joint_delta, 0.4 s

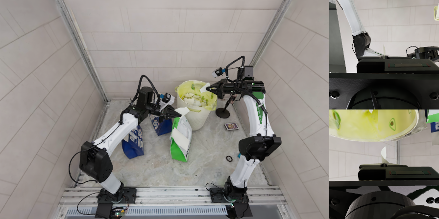R joints -4 109 129 -63 -53 -37, 456 -199 401, 49 76 -43, -84 54 0, 0. L joints -27 93 85 -12 72 20, 283 -22 381, -20 -97 -11, 98 -20 1, 0. Camera -131 56 899, 65 -1 -76, -1 -100 1

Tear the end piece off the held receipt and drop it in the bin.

R499522540481512512499 L500498497497497479499
